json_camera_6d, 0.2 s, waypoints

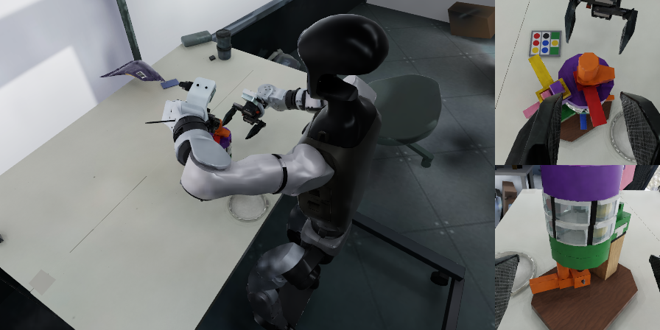R -34 -103 977, -57 69 -44, -82 -45 35, 83. L -90 -108 803, 24 -6 97, 93 29 -21, 37. Camera 825, 0 -64 -77
{"right": {"position": [-0.034, -0.103, 0.977], "rotation": [-0.046, -0.563, -0.825, -0.819, -0.452, 0.354], "gripper": 0.083}, "left": {"position": [-0.090, -0.108, 0.803], "rotation": [0.271, -0.955, -0.122, 0.933, 0.292, -0.210], "gripper": 0.037}}

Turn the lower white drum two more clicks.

{"done": true}
